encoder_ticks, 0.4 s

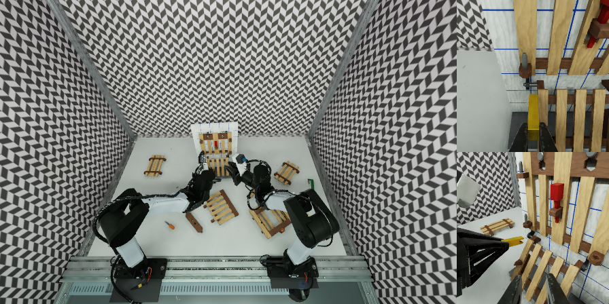R joints 25 96 38 53 -25 0, 382 -52 185, 65 75 -8, 76 -65 -3, 21. L joints -47 102 53 25 -48 -18, 400 60 150, 95 6 -30, 6 -100 0, 9. Camera -113 -59 887, 63 1 -77, 0 -100 -1
2327,3136,2478,2654,1761,2047,21,1517,3210,2652,2331,1505,1841,9

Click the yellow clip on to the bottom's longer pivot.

2327,3137,2478,2654,1761,2047,21,1524,3236,2653,2382,1499,1865,0
